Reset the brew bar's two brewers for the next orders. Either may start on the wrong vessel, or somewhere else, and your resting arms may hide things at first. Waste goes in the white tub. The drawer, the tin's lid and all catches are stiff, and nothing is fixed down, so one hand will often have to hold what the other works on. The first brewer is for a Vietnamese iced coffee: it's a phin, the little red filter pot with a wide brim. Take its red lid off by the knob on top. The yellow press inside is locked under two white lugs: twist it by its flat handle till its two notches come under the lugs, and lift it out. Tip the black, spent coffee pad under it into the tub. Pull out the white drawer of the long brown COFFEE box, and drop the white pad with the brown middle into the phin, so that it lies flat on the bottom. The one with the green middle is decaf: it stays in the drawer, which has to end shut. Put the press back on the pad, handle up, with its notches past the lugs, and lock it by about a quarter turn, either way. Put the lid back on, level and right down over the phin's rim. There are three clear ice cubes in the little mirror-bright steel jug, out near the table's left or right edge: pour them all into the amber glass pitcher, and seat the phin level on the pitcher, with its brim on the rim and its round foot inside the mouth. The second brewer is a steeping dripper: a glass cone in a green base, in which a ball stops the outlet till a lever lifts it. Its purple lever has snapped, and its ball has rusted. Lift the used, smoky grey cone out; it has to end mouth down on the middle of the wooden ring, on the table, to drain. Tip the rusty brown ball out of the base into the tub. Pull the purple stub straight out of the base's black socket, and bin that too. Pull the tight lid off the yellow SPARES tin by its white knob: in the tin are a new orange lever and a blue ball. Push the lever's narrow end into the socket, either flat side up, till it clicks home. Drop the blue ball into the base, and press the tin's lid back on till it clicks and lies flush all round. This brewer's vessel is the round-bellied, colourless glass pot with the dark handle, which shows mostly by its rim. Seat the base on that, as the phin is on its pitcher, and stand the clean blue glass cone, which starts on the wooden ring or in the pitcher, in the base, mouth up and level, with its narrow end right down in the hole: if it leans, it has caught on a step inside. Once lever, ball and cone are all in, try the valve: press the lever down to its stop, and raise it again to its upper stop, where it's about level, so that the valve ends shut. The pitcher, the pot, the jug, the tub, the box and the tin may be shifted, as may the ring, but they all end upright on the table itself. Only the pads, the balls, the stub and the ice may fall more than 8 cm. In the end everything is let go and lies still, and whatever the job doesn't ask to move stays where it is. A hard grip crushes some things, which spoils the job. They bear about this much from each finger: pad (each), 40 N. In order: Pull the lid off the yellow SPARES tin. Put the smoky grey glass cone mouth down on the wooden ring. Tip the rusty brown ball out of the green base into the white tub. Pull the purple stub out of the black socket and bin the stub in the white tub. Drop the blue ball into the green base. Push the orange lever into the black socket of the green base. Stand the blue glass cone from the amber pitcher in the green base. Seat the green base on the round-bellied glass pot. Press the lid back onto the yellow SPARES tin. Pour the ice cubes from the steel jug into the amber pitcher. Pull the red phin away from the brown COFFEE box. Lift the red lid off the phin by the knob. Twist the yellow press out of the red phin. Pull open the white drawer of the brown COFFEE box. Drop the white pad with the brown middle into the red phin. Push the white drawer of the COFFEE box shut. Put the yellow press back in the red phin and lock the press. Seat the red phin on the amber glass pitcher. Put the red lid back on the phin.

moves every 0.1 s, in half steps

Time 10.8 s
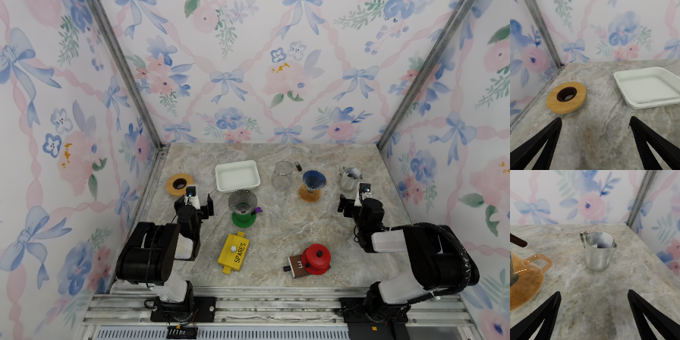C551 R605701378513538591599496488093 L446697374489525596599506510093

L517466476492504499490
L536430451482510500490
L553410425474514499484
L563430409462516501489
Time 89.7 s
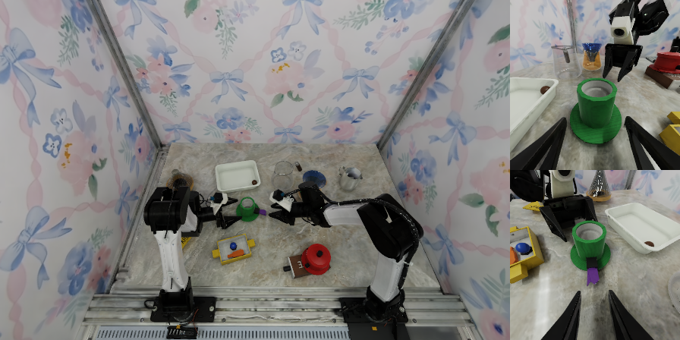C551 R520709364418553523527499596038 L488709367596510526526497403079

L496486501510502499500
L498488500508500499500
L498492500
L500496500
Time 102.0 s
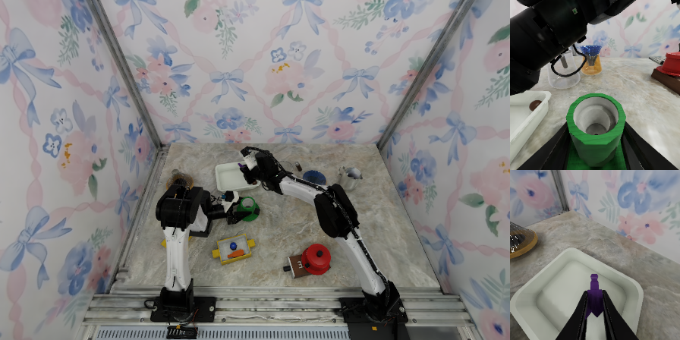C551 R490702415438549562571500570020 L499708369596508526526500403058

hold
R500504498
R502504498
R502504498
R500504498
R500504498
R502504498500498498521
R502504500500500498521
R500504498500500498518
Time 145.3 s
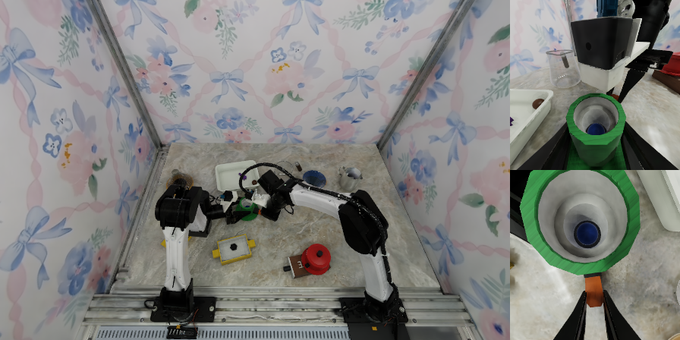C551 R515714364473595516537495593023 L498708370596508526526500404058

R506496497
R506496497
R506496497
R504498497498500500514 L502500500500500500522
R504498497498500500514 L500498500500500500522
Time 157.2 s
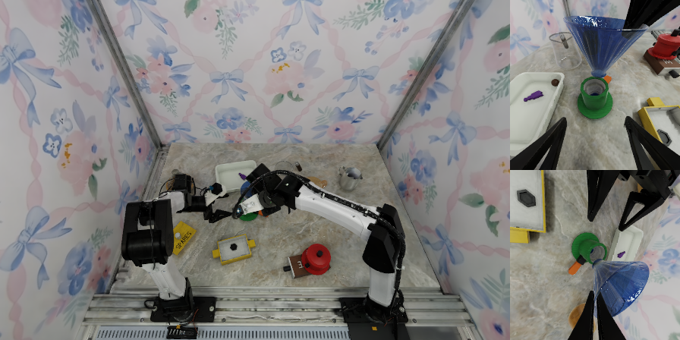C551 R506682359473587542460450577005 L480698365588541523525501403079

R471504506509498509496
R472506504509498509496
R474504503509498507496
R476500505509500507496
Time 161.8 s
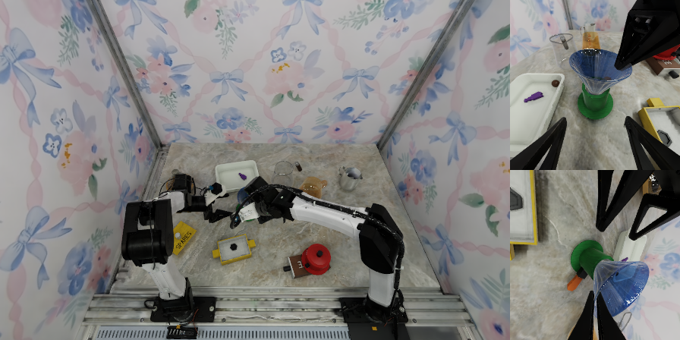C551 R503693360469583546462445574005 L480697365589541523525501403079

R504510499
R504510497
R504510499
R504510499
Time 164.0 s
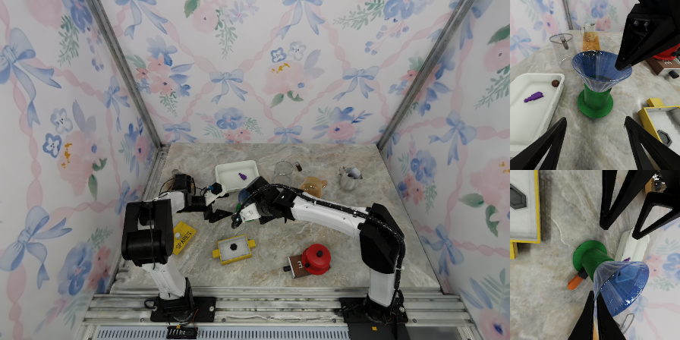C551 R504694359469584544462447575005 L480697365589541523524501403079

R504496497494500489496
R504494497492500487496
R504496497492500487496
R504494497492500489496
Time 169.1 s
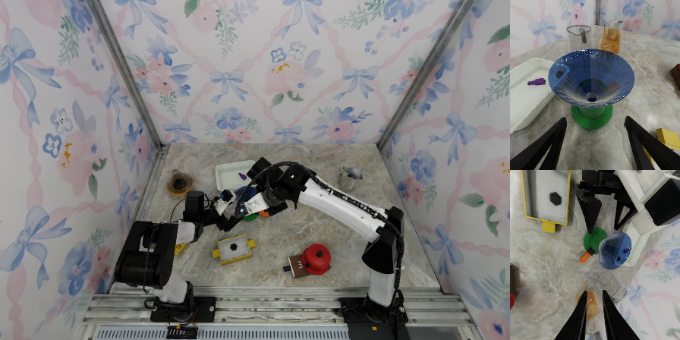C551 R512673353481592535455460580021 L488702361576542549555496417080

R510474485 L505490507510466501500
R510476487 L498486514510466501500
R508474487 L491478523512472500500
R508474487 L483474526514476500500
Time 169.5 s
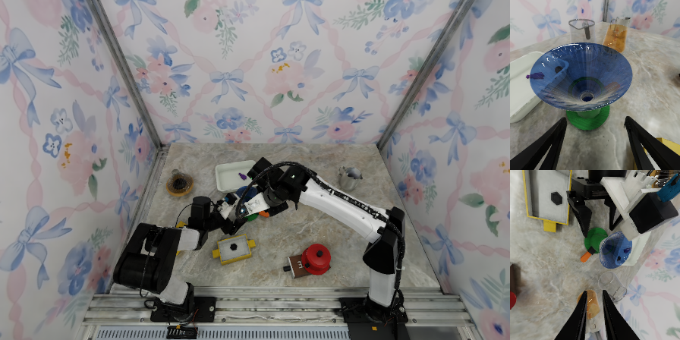C551 R512672352480592535456460580021 L490703360571544555563495422080

R507476489 L485474522514482500500
R505486493 L488476516514486500500
R504498497 L490478513512490500500
R502508500 L491480511512492498500
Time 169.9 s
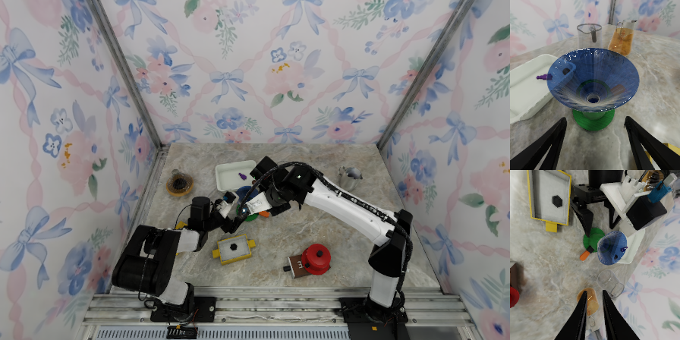C551 R513669351479591536456458580021 L489702362568542560566498425080

R500508500 L495486509508496499500
R498506500 L497494504
R498504500
R498504500
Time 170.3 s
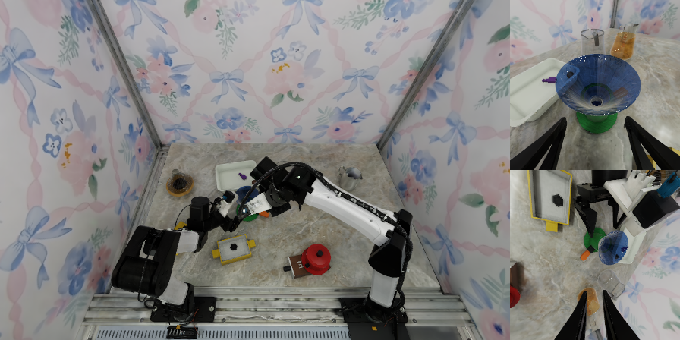C551 R513669351479591536456458580021 L489700363568540562568500426080

R498504500
R498504502
R498504500
R498504500
R498504500 L515510510
R498504502 L529516518
L529518524
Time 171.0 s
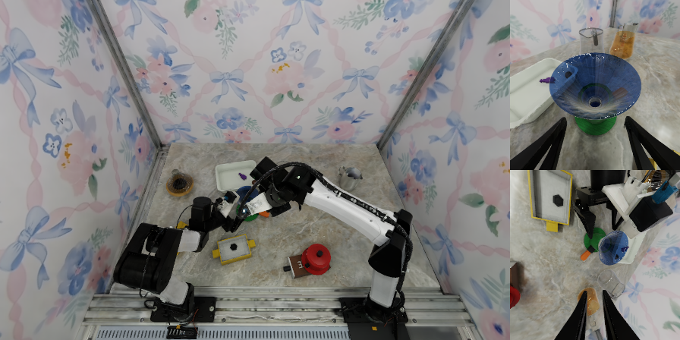C551 R513669351479591536456458580021 L491702363568541561567499426080

L528512531
L523500537
L523498535506496499500
L520502530
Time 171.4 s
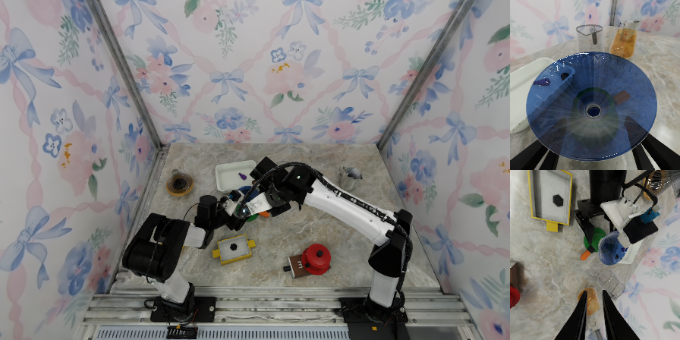C551 R513669351479591536456458580021 L494704366568541561567500426080

L518504526
L516504528
L518504528
L518504528
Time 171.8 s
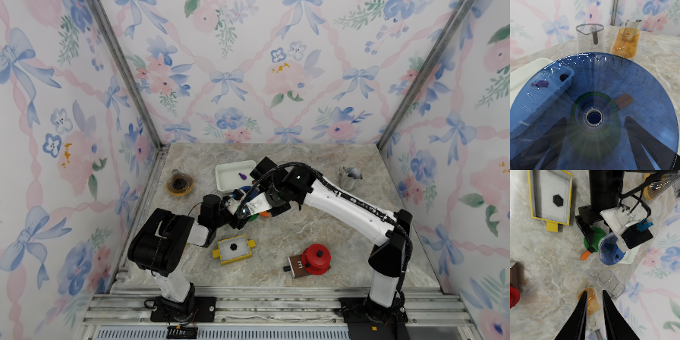C551 R513670351479591536456458580021 L496705368568541561567500426080

L515502522
L511500519
L506500515
L506500513
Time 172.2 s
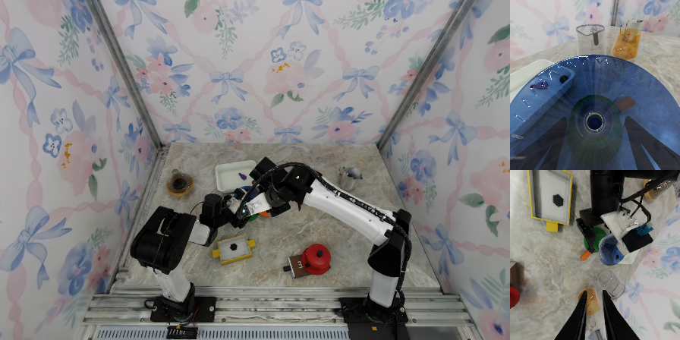C551 R513670351479591536456459580021 L497705369567540562568500426080

L506500513
L506500513
L505500509
L504500503
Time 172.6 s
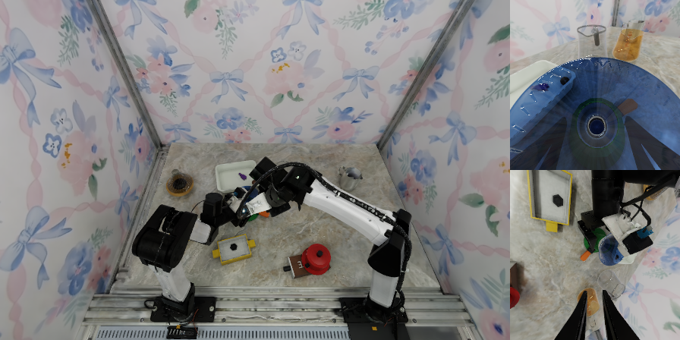C551 R513670351479591536456458580021 L497705370567540562568500426080

L502500502
L500500502500500500460
L500500502500500500460
L500502500500500500460
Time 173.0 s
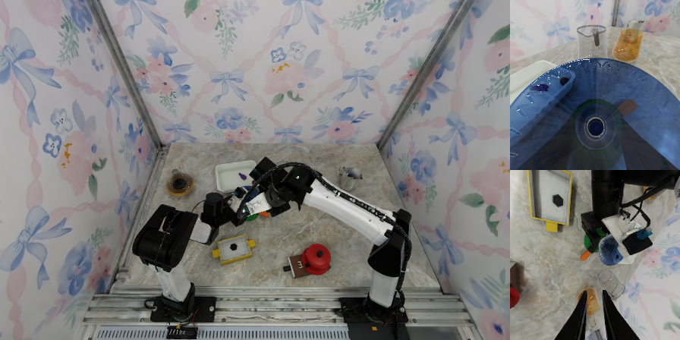C551 R513670351479591536456458580021 L498705370567540562568500427058

L500500500500500500460
L500500500500500500460
L500500500500500500460
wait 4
R524500481 L502476502
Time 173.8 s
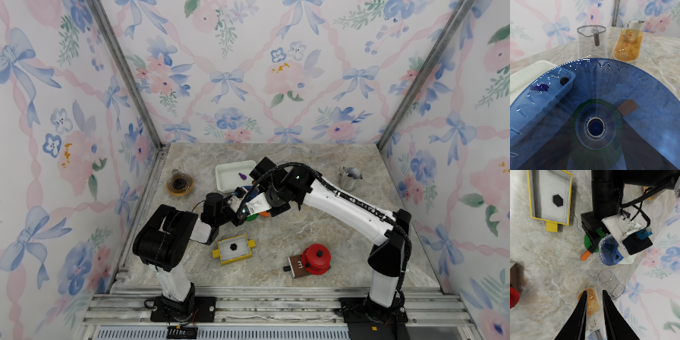C551 R513670351479591536456459580021 L498705370567540562568500427058

R545500462 L506450503500496500490
R549494459 L506446503
R551466455505500507500 L518424512502490498490
R549456455508500511500 L529408522505484495490
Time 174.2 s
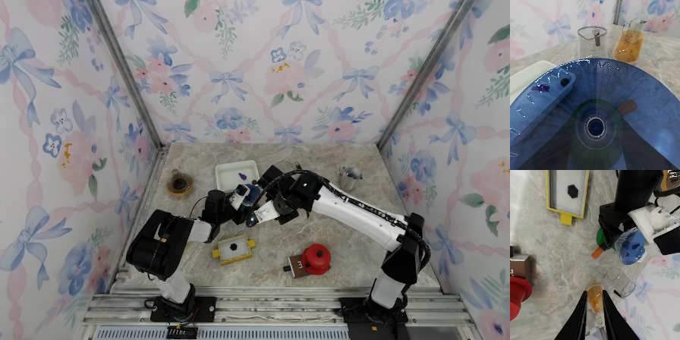C551 R521673345482592534455462581021 L499701370565544563570499428058

R549468455505500507500 L532408526507484495490
R548476453505500505500 L534402530507478495490
R548480453505502505500 L533402536507472495490
R550486451 L533404536505470495490
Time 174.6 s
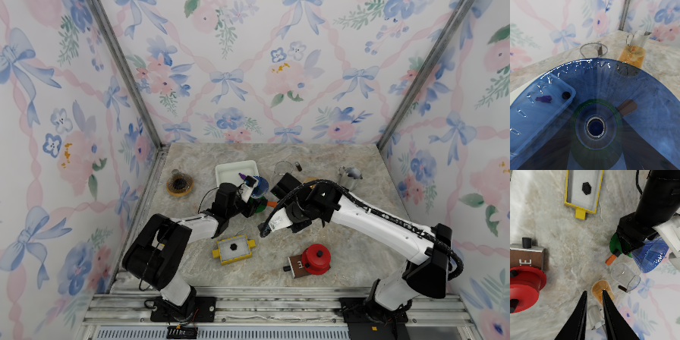C551 R529672338481592534454461580021 L507692374559544567575499434058

R535482473498510512500 L535396538507468495490
R520484495490518519500 L531390540509464493490
R509490509485522522500 L527390539509464493490
R510498513477526525500 L512412529509472493490
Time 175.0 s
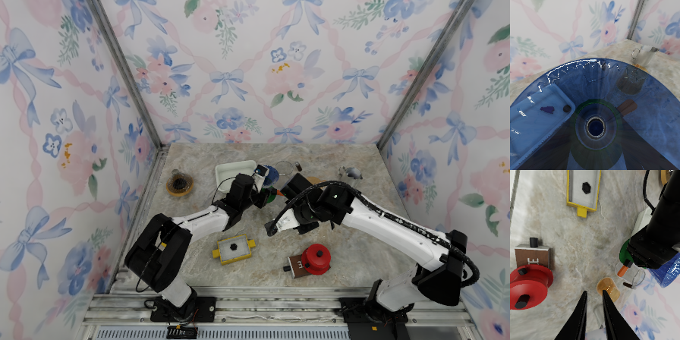C551 R533671338478592533463461584021 L515681379551543574583500444058

R506500513472528530500 L496442519507480495490
R504502512468532534500 L485466512506486497490
R500504512464532537500 L487470508506490497490
R497506508462532537500 L493464509507494495490
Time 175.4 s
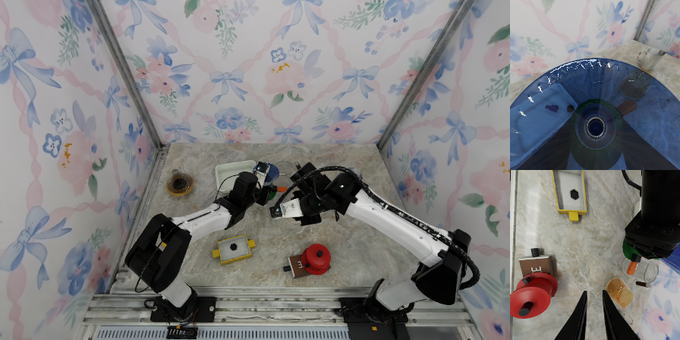C551 R536672342470592525482469594021 L514681380546545577586500449058

R493504509462532537500 L497460508509496493490
R491506509462532537500 L499458508509498493490
R491506509461532537500 L501460506509498493490
R491506509461532539505 L501462506509500495490
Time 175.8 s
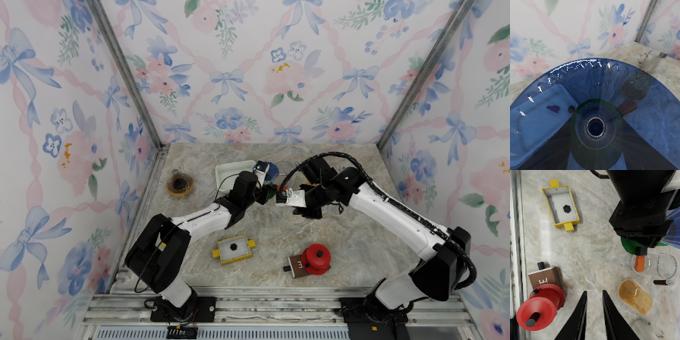C551 R537673346460590516503484599022 L514679380545544578586500450058

R491504511461532539505 L499470504507500495490
R491502509463532539500 L500480502506500497490
R489500511463532541500 L502490502
R489500511463532541500 L502496502
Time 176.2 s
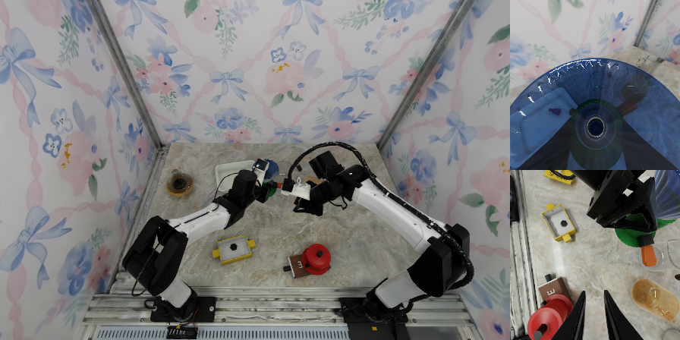C551 R539675350449585511522501597026 L514676380546541579587500450058

R488498514463530541500
R488496516463530541500
R488496516463530541500
R490494515461532543500
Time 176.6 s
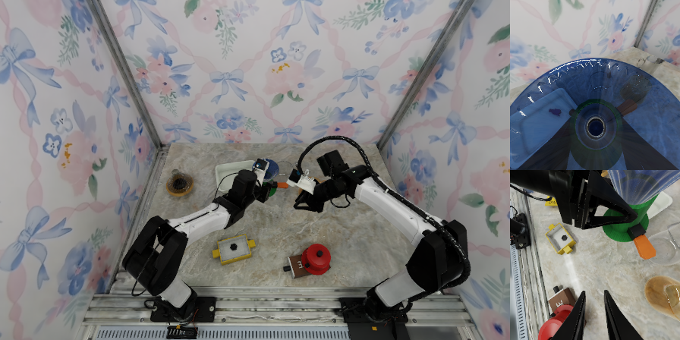C551 R540677353438578508537521590026 L514676381546541579587500450058

R490492515463532543500
R488490518463532543500
R488490518463530543500
R488488520463530543505
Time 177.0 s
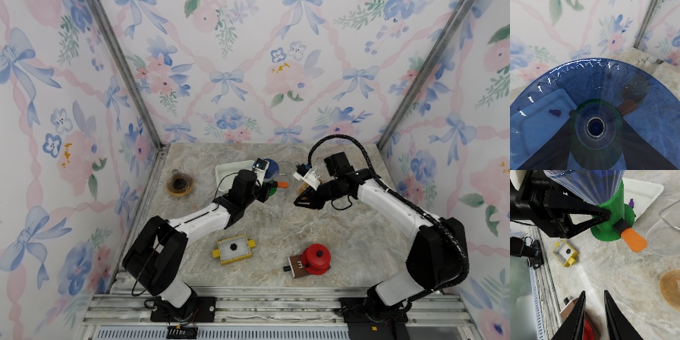C551 R541679357427568508548542577027 L514675381546540579587500450058

R491488521463530543505
R493486521465530543500
R493486523466530545500
R493484525467530545500
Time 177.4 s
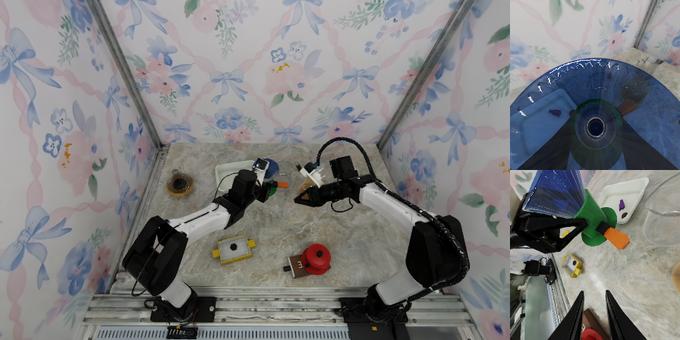C551 R542681360419558512552562559030 L514675381546540579587500450058

R493482527467530545500
R494478529469530544500
R496476529469530544500
R496476529471530542500
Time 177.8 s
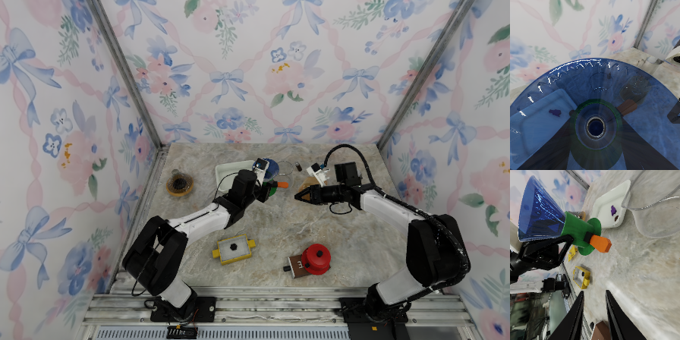C551 R542683364413546519550578537030 L514675381546540579587500450058

R498476531471530542500
R498474533473530542500
R500474534473530542500
R499472526482520533500
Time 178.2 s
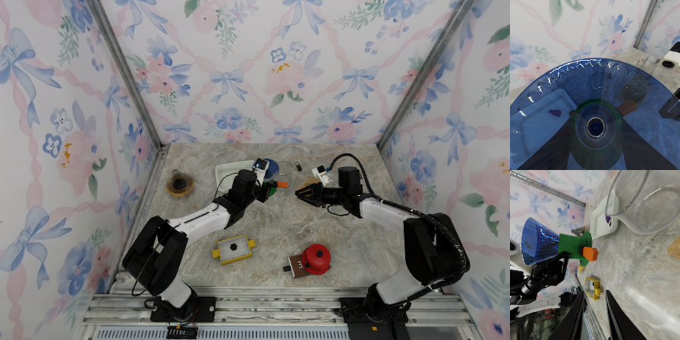C551 R543684368411537528541590514030 L514675381546540579586500450058

R499470524486518530500
R499470522488518530500
R501478520487518528500
R505484522485520526500
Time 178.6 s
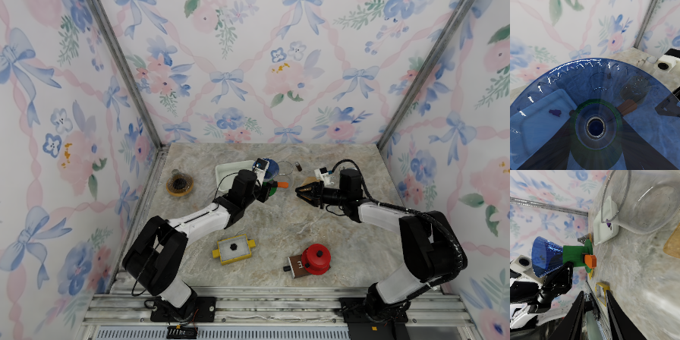C551 R543683370410529533531595501030 L514675381546540579586500450058

R505480526487522526500
R508480529487524526500
R507478523492518519500
R505478520500512512500
